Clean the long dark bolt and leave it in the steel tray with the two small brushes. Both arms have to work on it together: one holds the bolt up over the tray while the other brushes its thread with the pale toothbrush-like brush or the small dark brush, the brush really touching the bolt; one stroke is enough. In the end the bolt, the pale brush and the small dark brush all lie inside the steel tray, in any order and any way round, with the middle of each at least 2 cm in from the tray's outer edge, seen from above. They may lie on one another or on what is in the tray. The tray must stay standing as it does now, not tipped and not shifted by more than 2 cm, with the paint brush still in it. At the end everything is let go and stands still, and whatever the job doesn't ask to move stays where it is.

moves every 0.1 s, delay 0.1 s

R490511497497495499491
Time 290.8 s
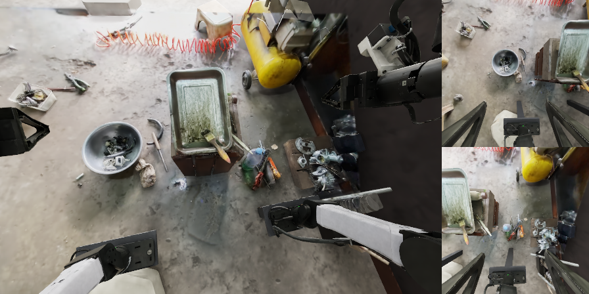C569 R579577313492589545598500518092 L416574279492588547599500517092

R480521493494490497491
R473528490493486496482
R472527490494484495486
R476522490496486495493
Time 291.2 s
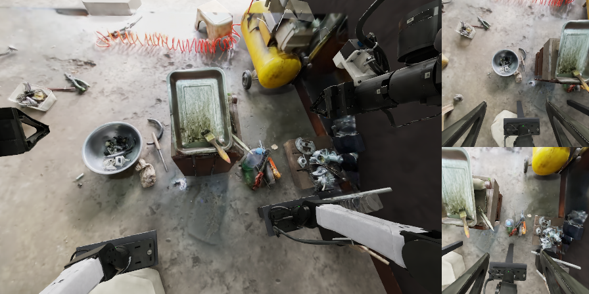C569 R572586310489593535596501529074 L416574279492588547599500517092

R476521490496486496487
R476522490496485496487
R477521491496486496493
R476523491495485496486
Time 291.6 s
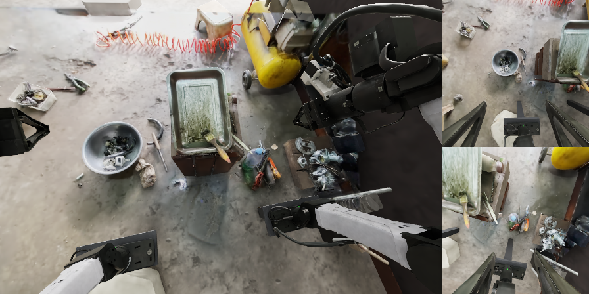C569 R565594307488596526591500542058 L416574279492588547599500517092

R475526492494485495487
R476527493494486495494
R477529493494485495500
R478530494493485496500
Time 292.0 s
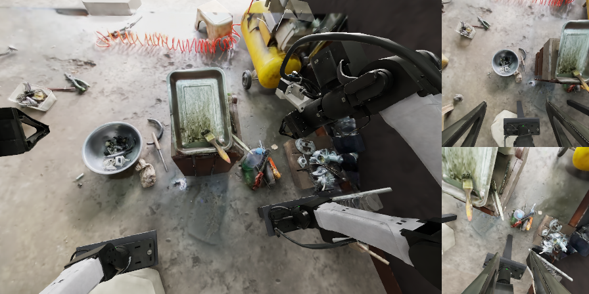C569 R555604303488598516581500558045 L416574279492588547599500517092

R480528494493486496500
R482532496496490497493
R482533497499493499493
R485532496499496499500
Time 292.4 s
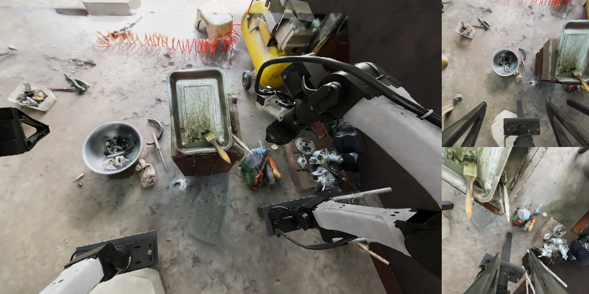C569 R549614302490599509573501568041 L416574279492588547599500517092

R488527496
R493516497
R495513499
R495513501
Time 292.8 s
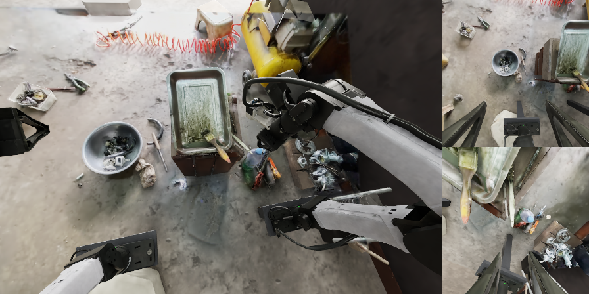C569 R545623300490599507570502571039 L416574279492588547599500517092

R495515500
R496514499
R496511499
R496509500
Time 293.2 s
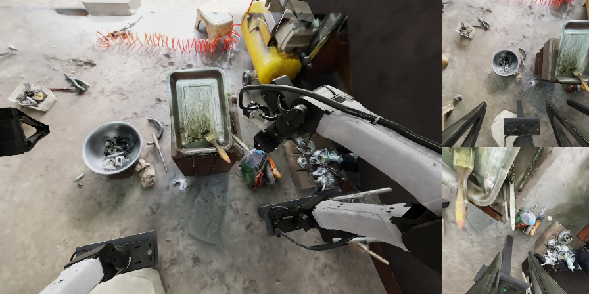C569 R544627300490599507570502571039 L416574279492588547599500517092

R496509500
R497510500
R497509500
R498505500
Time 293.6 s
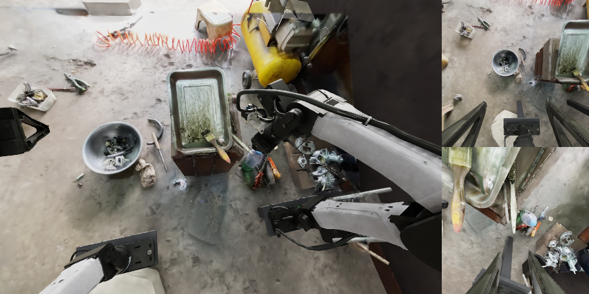C569 R543629301490599508571502571039 L416574279492588547599500517092

R498503500
R498501500
hold
hold
hold
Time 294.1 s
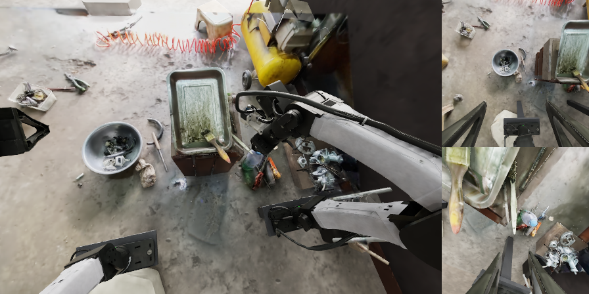C569 R543630300491599507571502571039 L416574279492588547599500517092

hold
hold
hold
hold
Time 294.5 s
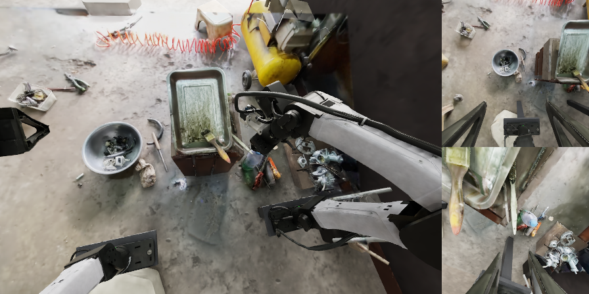C569 R543630300491599508571501570039 L416574279492588547599500517092

hold
R498514501500499500500
R496528502500497500500
R499524499498497499500
R500523497498497499500
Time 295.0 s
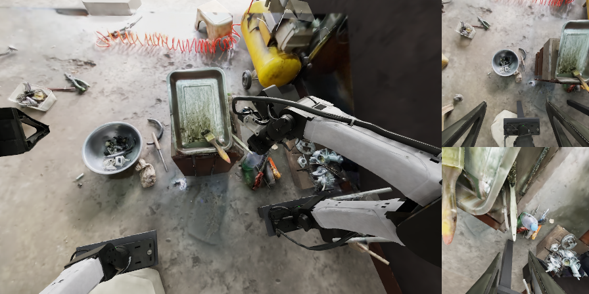C569 R541635302490599509571501570039 L416574279492588547599500517092

R498520500
R499521498
R501519496498497499500
R500515498
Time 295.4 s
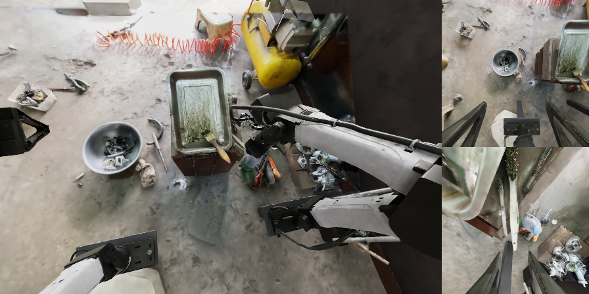C569 R541644301491599508571501571039 L416574279492588547599500517092

R500513499
R500511499
R500509498
R500508499
